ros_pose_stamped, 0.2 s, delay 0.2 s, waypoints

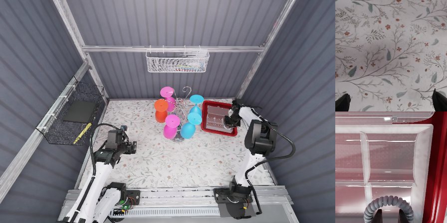R 422 -391 49, 18 -4 -98, -25 -97 0, 18. L 245 282 146, 62 -6 -78, -10 -100 0, 91. Camera -126 54 878, 64 -1 -77, -2 -100 0
right_pose: {position: {x: 0.4224, y: -0.3907, z: 0.0487}, orientation: {x: 0.988, y: -0.125, z: 0.094, w: 0.010}}
right_gripper: {position: 0.0176}
left_pose: {position: {x: 0.2446, y: 0.2824, z: 0.1463}, orientation: {x: 0.944, y: -0.045, z: 0.328, w: 0.016}}
left_gripper: {position: 0.0915}

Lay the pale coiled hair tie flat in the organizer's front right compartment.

right_pose: {position: {x: 0.4204, y: -0.3927, z: 0.0307}, orientation: {x: 0.990, y: -0.125, z: 0.072, w: 0.008}}
right_gripper: {position: 0.0275}
left_pose: {position: {x: 0.2449, y: 0.2824, z: 0.1465}, orientation: {x: 0.941, y: -0.043, z: 0.335, w: 0.014}}
left_gripper: {position: 0.0918}
